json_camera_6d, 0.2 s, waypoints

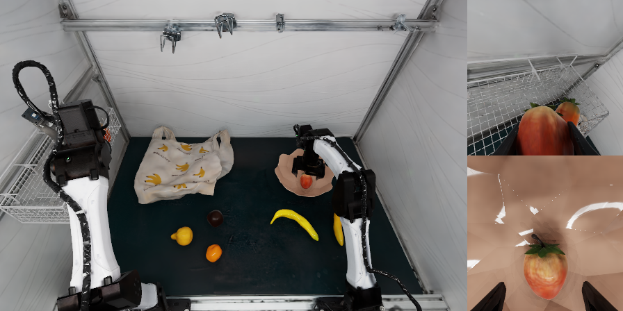R 305 86 1029, 12 60 79, 96 14 -26, 77. L -417 -50 632, -71 -21 67, 48 -84 25, 46. Camera 902, 1 -65 -76
{"right": {"position": [0.305, 0.086, 1.029], "rotation": [0.267, -0.784, 0.561, 0.956, 0.142, -0.256], "gripper": 0.077}, "left": {"position": [-0.417, -0.050, 0.632], "rotation": [-0.509, -0.500, -0.701, 0.480, -0.841, 0.251], "gripper": 0.046}}

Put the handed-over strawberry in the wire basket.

{"right": {"position": [0.307, 0.099, 1.052], "rotation": [0.284, -0.784, 0.553, 0.952, 0.162, -0.259], "gripper": 0.077}, "left": {"position": [-0.464, -0.039, 0.656], "rotation": [-0.648, -0.434, -0.626, 0.324, -0.901, 0.289], "gripper": 0.039}}
